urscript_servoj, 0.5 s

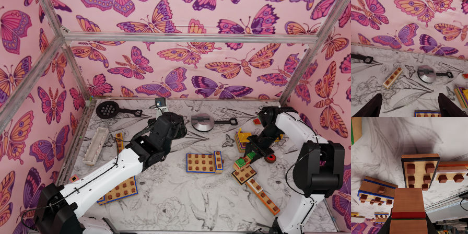R joints -1 109 87 -82 -19 57, 297 -249 112, -23 34 -91, -85 -53 2, 32. L joints -43 80 68 -16 -33 -29, 368 89 286, 91 -10 -40, -2 -98 20, 78. Camera -116 71 879, 64 -1 -77, 0 -100 1
servoj([-0.0171, 1.8947, 1.5147, -1.4337, -0.3361, 0.9865]) # right
rq_move(170) # right
servoj([-0.7537, 1.3911, 1.1876, -0.2821, -0.5835, -0.5090]) # left
rq_move(45) # left

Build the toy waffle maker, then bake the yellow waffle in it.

servoj([-0.0235, 1.8929, 1.4162, -1.3230, -0.3049, 0.9560]) # right
rq_move(210) # right
servoj([-0.5870, 1.4198, 1.3741, -1.0508, -0.1635, -0.1381]) # left
rq_move(42) # left
